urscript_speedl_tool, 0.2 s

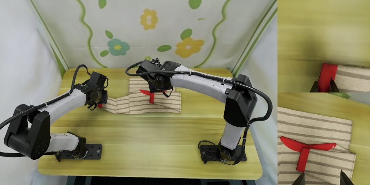R 87 702 453, 10 86 49, 98 -18 12, 44. L -224 787 433, -5 90 44, 100 5 1, 14. Camera 837, -2 86 51, 100 2 0

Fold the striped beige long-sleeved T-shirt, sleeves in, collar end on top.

speedl(in_tool([-0.006, 0.060, -0.009, 0.17, 0.02, -0.04]), a=5) # right
rq_move(132) # right
speedl(in_tool([0.062, 0.042, -0.094, 0.09, -0.04, 0.06]), a=5) # left
rq_move(255) # left
